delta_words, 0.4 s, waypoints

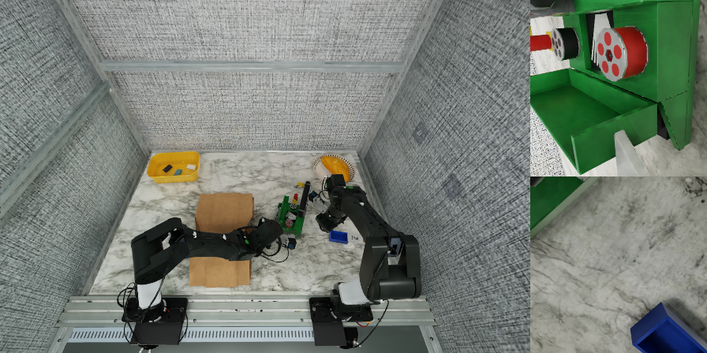R 236 777 395, -3 99 13, 82 -5 58, 42. L 30 798 407, 33 59 74, -24 81 -54, 0. Camera 873, 0 78 63, 100 0 0

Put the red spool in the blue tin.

R left 101 up 22 away 20 tipnear 6 ccw 29 tipright 3 open 2 L left 1 down 1 tipaway 0
